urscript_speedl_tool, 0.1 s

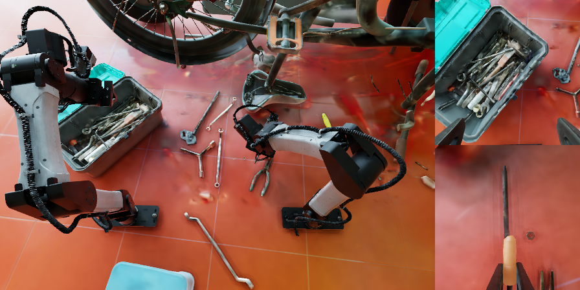R 164 820 419, 21 88 44, 91 -1 -42, 13. L -349 547 433, 2 89 46, 100 -1 -4, 94. Camera 860, -1 89 45, 100 1 0

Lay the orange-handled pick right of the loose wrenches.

speedl(in_tool([-0.010, -0.003, 0.015, 0.00, 0.00, 0.00]), a=5) # right
rq_move(255) # right
speedl(in_tool([0.000, 0.000, 0.000, 0.00, 0.00, 0.00]), a=5) # left
rq_move(0) # left
